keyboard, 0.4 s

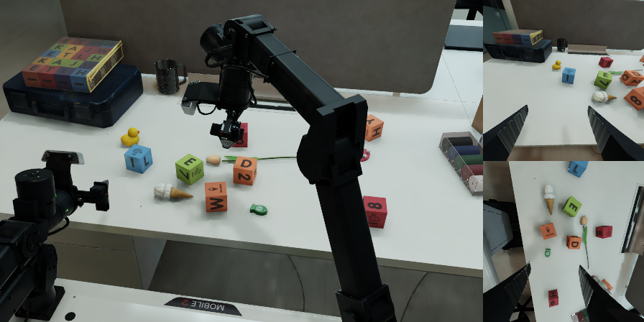R -24 545 808, -12 96 25, 19 -22 96, 74. L -338 656 769, 18 28 94, 98 -3 -17, 88. Camera 762, 0 61 79, 100 0 0

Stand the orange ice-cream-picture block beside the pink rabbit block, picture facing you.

R> a44 f83 w11 k5 q10 l7
